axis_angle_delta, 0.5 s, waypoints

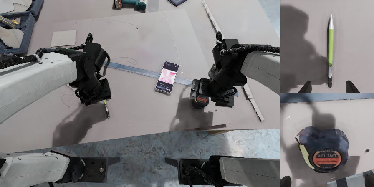R 249 -238 66, -5 1 -100, -30 -95 1, 94. L 247 166 59, -1 0 -100, 34 -94 0, 45. Camera 56 0 564, 40 2 -92, 2 -100 -2

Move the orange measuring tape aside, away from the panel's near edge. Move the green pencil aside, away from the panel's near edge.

right position: 1.5 -0.1 -2.8; rotation: 0.00 -0.85 0.52 2.6; gripper: 9.4
left position: -0.1 -0.2 -3.3; rotation: -0.19 -0.95 0.27 0.2; gripper: 4.5
